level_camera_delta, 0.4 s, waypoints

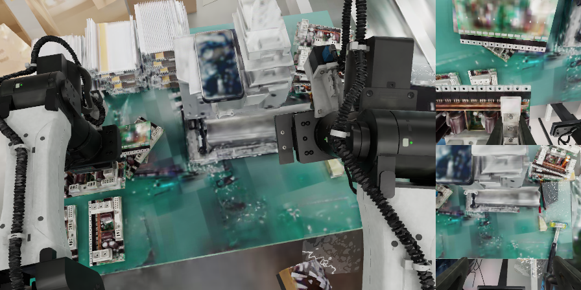R 143 484 240, -10 87 49, 99 1 17, 94. L -207 622 238, 11 99 2, 98 -11 14, 15. Camera 802, 0 91 41, 100 0 0

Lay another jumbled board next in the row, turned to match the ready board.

R500500500500500500501 L519512464490436511485
